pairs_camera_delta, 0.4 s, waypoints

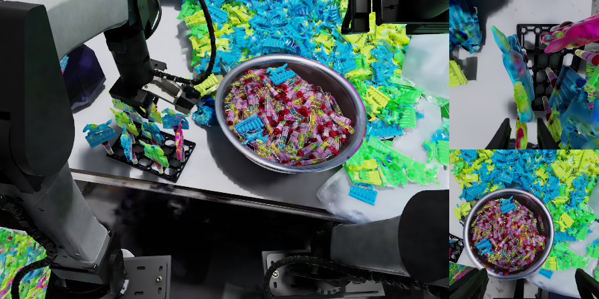R 220 -174 423, -5 2 100, 100 -2 5, 93. L -155 -85 607, -2 51 86, -35 81 -48, 30. Camera 585, 3 -51 -86

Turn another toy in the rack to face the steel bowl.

R: position x=+0 y=+0 z=+0 | L: position x=-13 y=-19 z=-44 rotation rx=+0.5 ry=-5.0 rz=-6.0 grip=-1
